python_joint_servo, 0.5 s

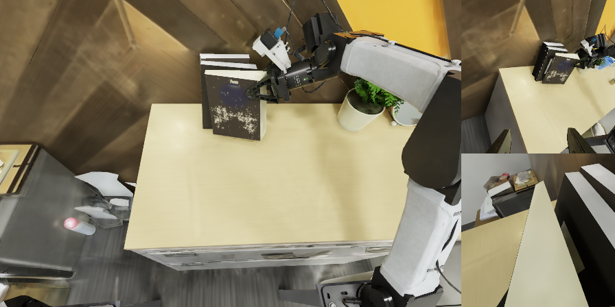R joints 9 123 103 -42 -58 -44, 464 -94 171, 11 88 -46, 95 -24 -22, 40. L joints 40 77 91 -89 65 43, 267 339 355, 67 -62 -41, -43 -78 46, 52. Camera 47 3 558, 51 -7 -85, -7 -100 4
right.servo_j([0.156, 2.149, 1.802, -0.730, -1.019, -0.763])
right.gripper.move(0.040)
left.servo_j([0.706, 1.345, 1.594, -1.562, 1.129, 0.756])
left.gripper.move(0.052)

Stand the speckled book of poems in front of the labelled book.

right.servo_j([0.138, 2.206, 1.867, -0.793, -1.147, -0.834])
right.gripper.move(0.000)
left.servo_j([0.703, 1.351, 1.596, -1.550, 1.069, 0.748])
